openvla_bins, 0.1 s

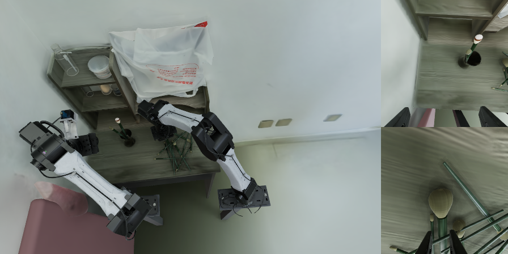R -114 48 1016, 1 43 90, 93 -33 14, 21. L -366 53 762, -8 -11 99, 99 -16 6, 77. Camera 965, -2 -47 -88

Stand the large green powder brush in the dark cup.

128 129 129 128 128 128 61 128 128 128 128 128 128 211
